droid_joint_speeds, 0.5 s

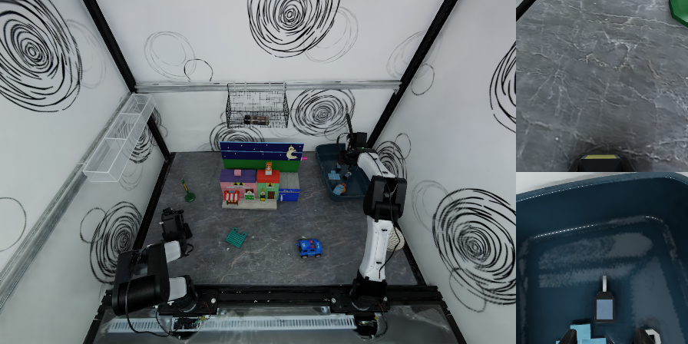R joints -9 135 114 -29 0 -1, 605 -388 108, 64 -9 -76, -13 -99 1, 39. L joints 15 78 13 18 -11 -9, 272 405 19, 62 34 -71, 47 -88 -1, 22. Camera -128 55 890, 64 0 -77, -1 -100 0

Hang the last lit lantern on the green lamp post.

[0.00, 0.00, 0.00, 0.00, 0.00, 0.00, 0.56, -0.32, -0.14, 0.44, -0.72, -0.26, -0.30, 1.00]
